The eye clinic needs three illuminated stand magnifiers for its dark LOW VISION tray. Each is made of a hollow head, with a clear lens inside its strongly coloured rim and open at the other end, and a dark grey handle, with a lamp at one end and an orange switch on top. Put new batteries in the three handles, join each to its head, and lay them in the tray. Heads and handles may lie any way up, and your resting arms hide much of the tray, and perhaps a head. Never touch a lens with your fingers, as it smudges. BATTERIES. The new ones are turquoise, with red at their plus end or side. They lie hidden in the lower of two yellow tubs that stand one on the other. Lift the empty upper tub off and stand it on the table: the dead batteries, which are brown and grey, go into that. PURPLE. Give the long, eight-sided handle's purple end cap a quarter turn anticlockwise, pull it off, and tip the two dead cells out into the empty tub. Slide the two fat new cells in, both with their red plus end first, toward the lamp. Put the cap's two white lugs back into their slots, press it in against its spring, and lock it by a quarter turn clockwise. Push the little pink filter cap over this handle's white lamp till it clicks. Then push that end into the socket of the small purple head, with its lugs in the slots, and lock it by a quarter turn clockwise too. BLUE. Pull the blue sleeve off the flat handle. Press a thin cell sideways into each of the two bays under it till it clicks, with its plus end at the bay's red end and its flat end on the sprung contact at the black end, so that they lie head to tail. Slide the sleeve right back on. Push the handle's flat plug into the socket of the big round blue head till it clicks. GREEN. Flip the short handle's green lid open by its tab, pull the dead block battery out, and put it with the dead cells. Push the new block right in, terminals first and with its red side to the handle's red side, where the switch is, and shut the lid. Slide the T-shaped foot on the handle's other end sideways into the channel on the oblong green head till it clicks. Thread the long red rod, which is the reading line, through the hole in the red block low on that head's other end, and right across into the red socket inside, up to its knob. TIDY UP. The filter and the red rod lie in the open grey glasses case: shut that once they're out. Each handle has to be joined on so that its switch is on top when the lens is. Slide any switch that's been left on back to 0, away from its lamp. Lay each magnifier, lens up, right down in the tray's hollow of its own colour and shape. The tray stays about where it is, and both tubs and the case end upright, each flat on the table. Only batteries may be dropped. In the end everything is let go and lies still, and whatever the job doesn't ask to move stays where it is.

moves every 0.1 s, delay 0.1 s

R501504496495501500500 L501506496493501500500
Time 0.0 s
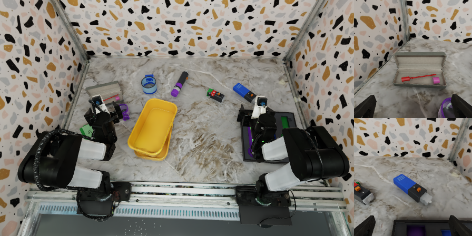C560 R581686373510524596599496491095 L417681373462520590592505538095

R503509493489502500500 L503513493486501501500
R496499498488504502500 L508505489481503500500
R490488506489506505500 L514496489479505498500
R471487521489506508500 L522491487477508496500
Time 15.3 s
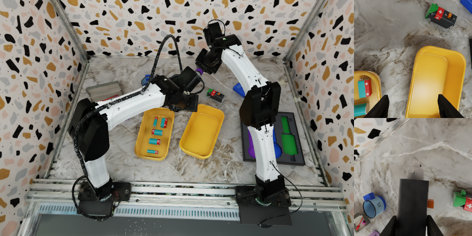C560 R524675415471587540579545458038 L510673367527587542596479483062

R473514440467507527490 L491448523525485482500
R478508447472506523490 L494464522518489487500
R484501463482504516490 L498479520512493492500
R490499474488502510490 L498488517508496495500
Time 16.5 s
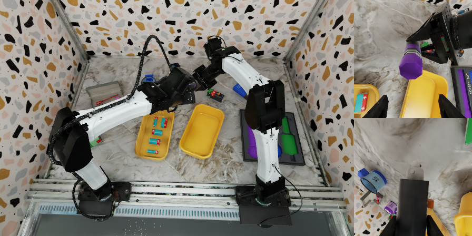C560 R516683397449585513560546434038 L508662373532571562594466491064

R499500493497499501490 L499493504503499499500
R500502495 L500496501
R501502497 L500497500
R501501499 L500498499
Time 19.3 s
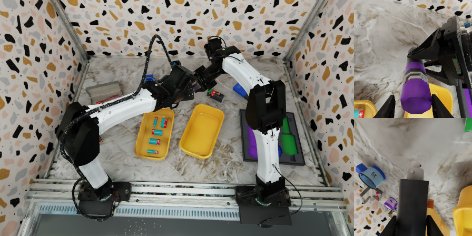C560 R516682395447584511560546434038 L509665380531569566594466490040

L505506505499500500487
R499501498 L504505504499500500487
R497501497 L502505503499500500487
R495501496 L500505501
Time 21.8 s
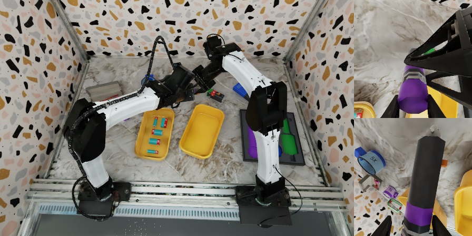C560 R513675389443582505562547438053 L510671381532572561594467491035

R540479491530488469506 L468483468489522493490
R539484481533485463500 L450479460484526491490
R537485473535483460506 L436474458483527489490
R537482478538483459500 L435472455482528488490
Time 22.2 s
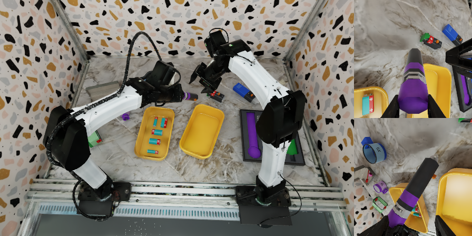C560 R517663379456588518580547463060 L499665375546575547589458480035

R537481481538485461505 L454479459482528486490
R536480484538486463500 L472485463480529485490
R531484490532490469500 L513493474479530484490
R527488497527494475500 L544499484478531482490
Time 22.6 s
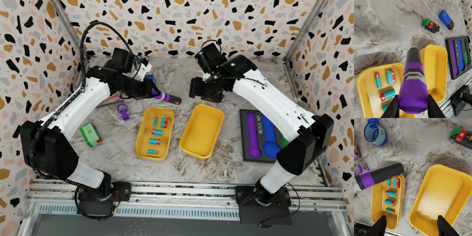C560 R518654361472589536595530500066 L479658370560576527580447473035

R523494513521501481500 L567512488476531482490
R520501523516505485500 L573518487474530483490
R517503531521505484500 L561514487478524486490
R516505532526502482500 L547507489482518488490
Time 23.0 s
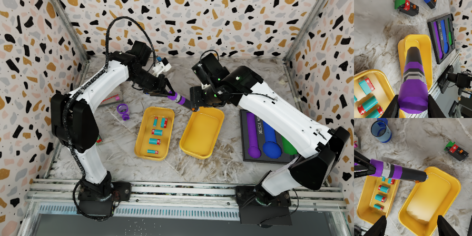C560 R519650356476586546597519515066 L497663372570571496565433464035

R513508527535496476500 L526499488487511491490
R511505525542492473500 L513495489490506493490
R509505521546489471500 L506495486491504494490
R508502520548489471500 L505496486490503495490
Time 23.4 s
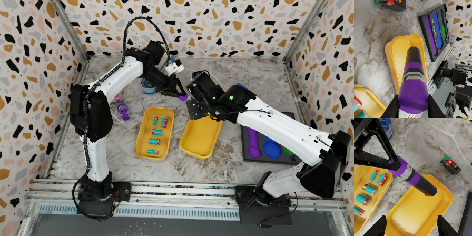C560 R518657353481578560594496535066 L505665373572568487560430461035

R508503518547490472500 L505496486490503495490
R508502515547490473500 L505496486490503495490
R510503513540494477500 L505496486490504495490
R512503512534497481500 L505496486490503494490
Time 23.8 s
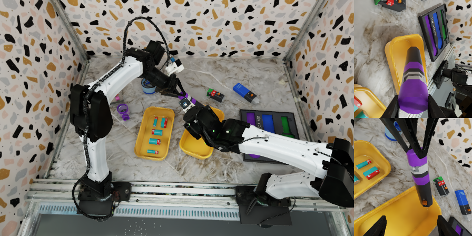C560 R516666349479560577574458553066 L505665372572568486559429461035

R514498517525504489500 L505497487491503495490
R516496520518508494500 L504499489492503496490
R515494527514512499500 L503501492494502497490
R515495531511513500500 L502500495497501498490
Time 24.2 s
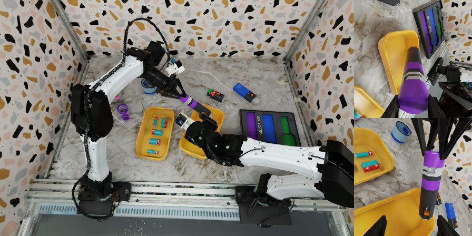C560 R515670347474550583560441554066 L505664370574565481557425465035

R518500532509515499500 L501498497
R521506532507516497500 L500498499
R520507526506515497500
R519505522506514497500
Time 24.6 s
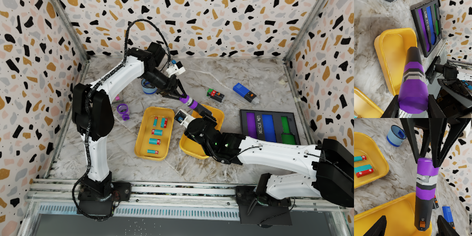C560 R515670351475547585561440551066 L506664369574563479555424466035

R519503519506513498500
R519503519506513498500
R520503518505513498500
R520504519505514498500
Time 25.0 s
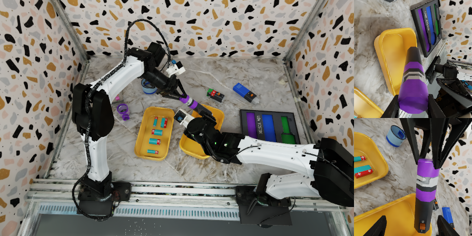C560 R514670352475546585561439551066 L506664369574563479555424466035

R519503516505513498500
R516499511505511498500
R513495507505509499500
R510494505504507500500
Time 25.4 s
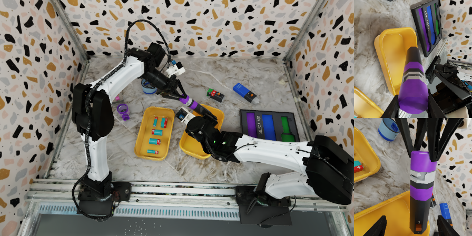C560 R517672355481545587563437546066 L506664369574563478555424467035

R507495504503505500500
R505498502501503500500
R503499501
hold
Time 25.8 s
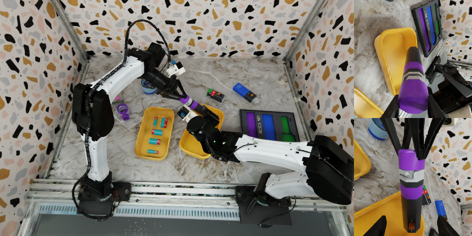C560 R519671356486542589565436541066 L506664369574563479555424466035

hold
hold
hold
hold
hold
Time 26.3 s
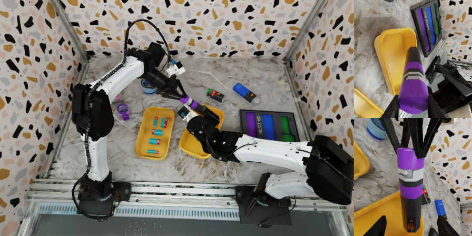C560 R520671356486542590566436540066 L506664369575563479555424466035

hold
hold
hold
R498499500
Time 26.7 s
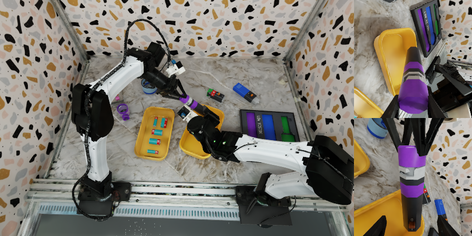C560 R520671356487543589565436540066 L506664369575563479555424466035

R498499500
R495499504501499502500
R493499508502498503500
R492502515503498502500
R491508520502497501500
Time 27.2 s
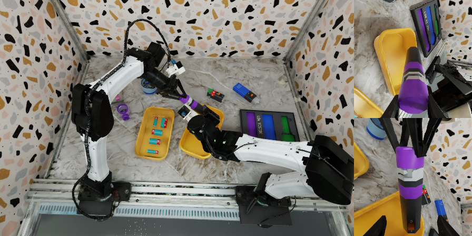C560 R520671357486542590566437540066 L506664369575563479555424466035

R492513522
R493513521501498499500
R493509515
R494507510501499499500
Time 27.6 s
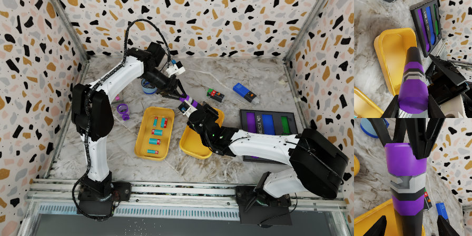C560 R520675364487543589566436540066 L506664369575563479555424466035

R494502506
R495500504
R495498503
R495498503
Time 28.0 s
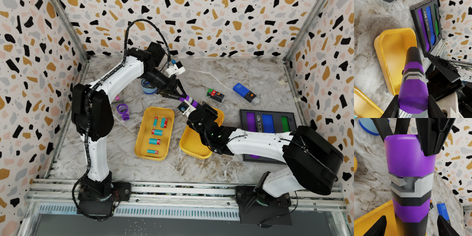C560 R520677365488543589566436540066 L506664369574563479555424466035

R494498503
R495498503
R495498503
R496497502
R497497502
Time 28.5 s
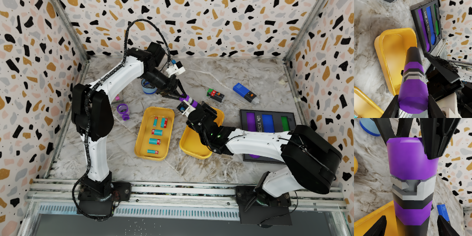C560 R519677365487543589565436540066 L506664369574563479555424466035

R498498501
hold
hold
hold
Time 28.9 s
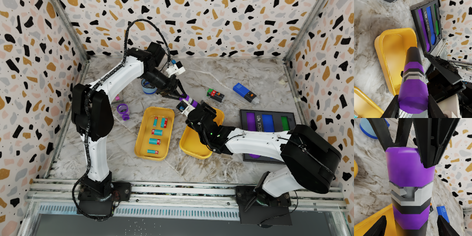C560 R519676366487542590565436540066 L506664369574563479555424466035

R500501500499500500460
R501501500499500500460
R501501499500500500474
R501501499500500499487
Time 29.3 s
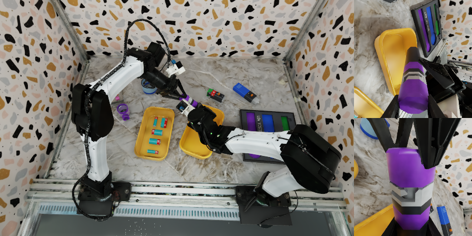C560 R518676366486542590565436540035 L506664369574564479555424466035

R501501499500500499487
R501501499500500500487
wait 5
L500500500490493502490
L500500500481485503490
L499500501471477505490
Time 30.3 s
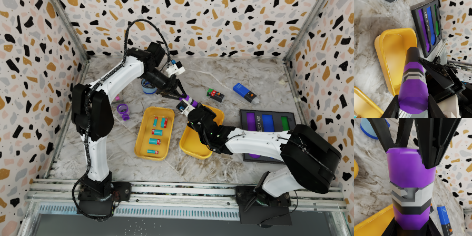C560 R518676366486542590565436540035 L506664369574563479557424469034

L499500501463470506490
L499500501460468507490
L499500501459467507490
L499498501460467507490
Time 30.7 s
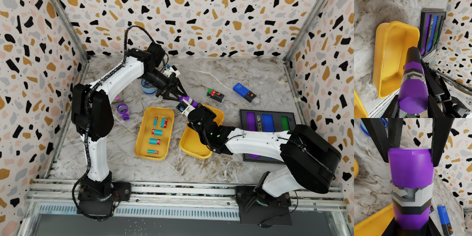C560 R519677366486542590565436540035 L506664369575563479566425508034

L499499501459467507490
L499498501460467507490
L499498500460468507490
R502501500499500498490 L498497500461468506490
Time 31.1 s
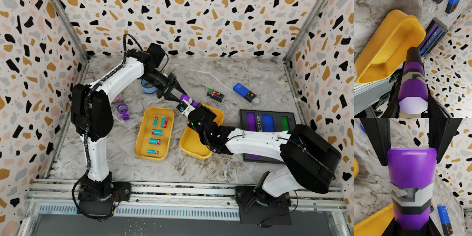C560 R519677366486542590565436540035 L505665369575563479563443553034

R503503500 L497497501463469506490
R505505499498501496490 L496495501468473505490
R507507499498502496490 L496494501472477504490
R508508499498502495490 L495493502479482503490
